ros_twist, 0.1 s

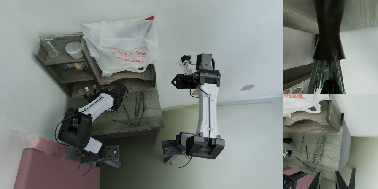R 268 -201 270, 47 43 -77, 16 -90 -40, 23. L 289 247 134, 45 78 -44, -87 50 -1, 8. Camera -152 -14 965, 47 -2 -88, -8 -100 -2

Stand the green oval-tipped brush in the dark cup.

right_twist: {linear: {x: 0.000, y: 0.000, z: 0.000}, angular: {x: 0.00, y: 0.00, z: 0.00}}
right_gripper: {position: 0.024}
left_twist: {linear: {x: 0.005, y: 0.004, z: -0.004}, angular: {x: 0.05, y: -0.01, z: 0.03}}
left_gripper: {position: 0.001}
